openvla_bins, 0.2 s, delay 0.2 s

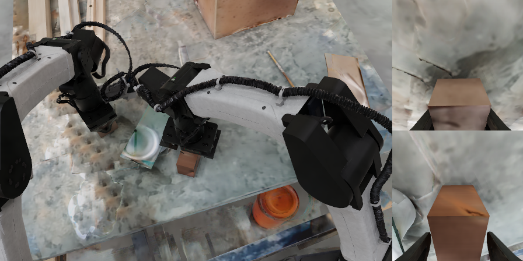R -10 42 730, 3 45 89, 96 24 -15, 69. L -233 -23 787, 1 46 89, 58 72 -38, 51. Camera 718, -2 -45 -89

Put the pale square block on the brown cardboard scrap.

128 128 128 128 128 128 122 128 128 128 128 128 128 114
